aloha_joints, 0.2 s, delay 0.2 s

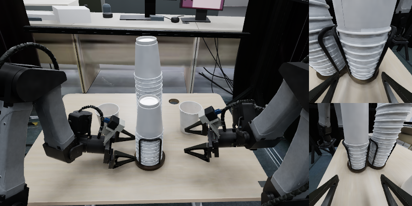R joints 4 92 20 30 -72 -41, 246 -134 93, 17 96 -20, 99 -17 1, 93. L joints -22 117 27 64 62 23, 259 46 50, 7 -98 -20, -100 -6 -1, 93. Camera -248 -1 553, 84 -4 -54, -3 -100 2
[-0.383, 2.040, 0.474, 1.121, 1.079, 0.408, 1.00, 0.069, 1.604, 0.355, 0.530, -1.258, -0.710, 0.99]

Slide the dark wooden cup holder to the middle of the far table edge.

[-0.426, 2.056, 0.530, 1.059, 1.092, 0.427, 1.00, 0.069, 1.604, 0.355, 0.530, -1.258, -0.710, 1.00]
